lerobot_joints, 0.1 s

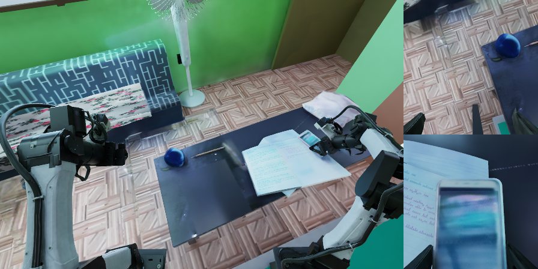R joints -29 118 93 -47 -30 -57, 443 -461 95, 49 31 -81, 54 -84 1, 75. L joints 12 76 98 -84 6 11, 274 352 304, 48 1 -88, 1 -100 -1, 92. Camera -40 50 802, 62 2 -79, -1 -100 -3
{"right_j1.pos": -29.5, "right_j2.pos": 117.6, "right_j3.pos": 93.4, "right_j4.pos": -47.4, "right_j5.pos": -30.3, "right_j6.pos": -56.6, "right_grip.pos": 81, "left_j1.pos": 12.3, "left_j2.pos": 76.5, "left_j3.pos": 98.2, "left_j4.pos": -83.8, "left_j5.pos": 5.5, "left_j6.pos": 10.6, "left_grip.pos": 100}

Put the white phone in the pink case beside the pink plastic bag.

{"right_j1.pos": -29.2, "right_j2.pos": 123.9, "right_j3.pos": 100.4, "right_j4.pos": -44.1, "right_j5.pos": -25.8, "right_j6.pos": -45.4, "right_grip.pos": 75, "left_j1.pos": 12.3, "left_j2.pos": 76.5, "left_j3.pos": 98.2, "left_j4.pos": -83.8, "left_j5.pos": 5.5, "left_j6.pos": 10.6, "left_grip.pos": 100}
